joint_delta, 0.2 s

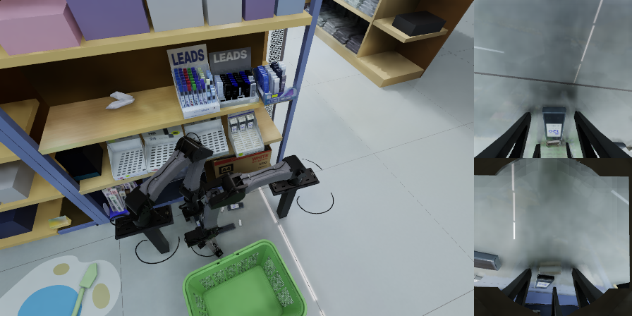R joints 97 175 98 -7 18 -109, -3 111 15, 30 12 -95, -41 91 -1, 65. L joints -56 168 51 26 4 -67, 111 132 16, -8 -1 -100, 18 -98 -1, 66. Camera -455 80 1191, 59 -18 -79, -29 -96 0

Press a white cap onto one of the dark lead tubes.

R499502500500501498499 L497499502497500498499
